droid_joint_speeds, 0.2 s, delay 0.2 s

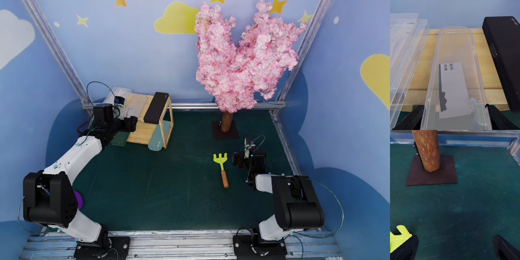R joints 1 87 26 29 3 -1, 380 -307 75, 84 -5 -54, -2 -100 5, 92. L joints -4 92 71 -10 5 3, 479 250 234, 85 -16 -51, -19 -98 -1, 75. Camera -127 -46 885, 63 -1 -77, -1 -100 1

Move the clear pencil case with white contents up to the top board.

[0.00, 0.00, 0.00, 0.00, 0.00, 0.00, 0.00, -0.02, -0.01, -0.03, -0.07, -0.01, -0.01, 0.56]
